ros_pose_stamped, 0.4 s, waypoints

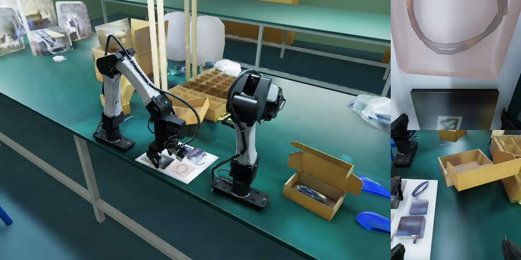R 213 -151 176, 3 90 -43, 100 -3 0, 91. L 3 34 23, 0 2 -100, -100 0 0, 87. Camera -732 -579 785, 71 44 -55, 53 -85 0
right_pose: {position: {x: 0.2129, y: -0.1514, z: 0.1761}, orientation: {x: -0.607, y: -0.587, z: -0.383, w: 0.374}}
right_gripper: {position: 0.0913}
left_pose: {position: {x: 0.0029, y: 0.0340, z: 0.0226}, orientation: {x: -0.706, y: 0.708, z: 0.006, w: 0.009}}
left_gripper: {position: 0.0873}

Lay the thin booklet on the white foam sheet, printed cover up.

right_pose: {position: {x: 0.2129, y: -0.1515, z: 0.1761}, orientation: {x: -0.607, y: -0.587, z: -0.383, w: 0.373}}
right_gripper: {position: 0.0915}
left_pose: {position: {x: 0.0040, y: 0.0347, z: 0.0565}, orientation: {x: -0.706, y: 0.708, z: 0.008, w: 0.011}}
left_gripper: {position: 0.0886}
